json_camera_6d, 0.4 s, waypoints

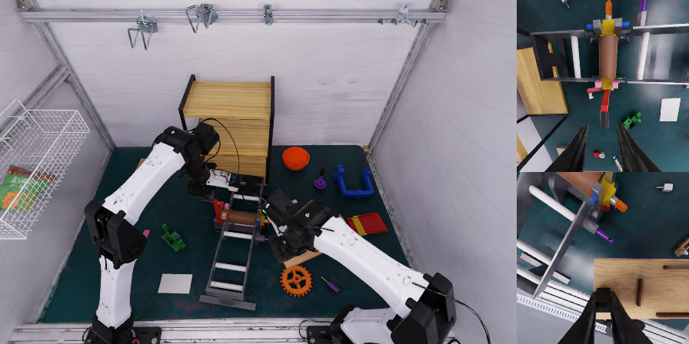R 73 217 751, -11 49 87, 91 -31 29, 19. L -146 65 839, 19 58 80, -16 82 -55, 39. Camera 873, 0 -66 -75
{"right": {"position": [0.073, 0.217, 0.751], "rotation": [-0.406, -0.817, 0.409, 0.907, -0.306, 0.290], "gripper": 0.019}, "left": {"position": [-0.146, 0.065, 0.839], "rotation": [0.968, 0.025, -0.248, -0.162, 0.818, -0.552], "gripper": 0.039}}

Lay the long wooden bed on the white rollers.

{"right": {"position": [-0.009, 0.225, 0.702], "rotation": [-0.805, -0.566, 0.175, 0.559, -0.628, 0.541], "gripper": 0.000}, "left": {"position": [-0.146, 0.065, 0.839], "rotation": [0.969, 0.025, -0.247, -0.162, 0.818, -0.553], "gripper": 0.040}}
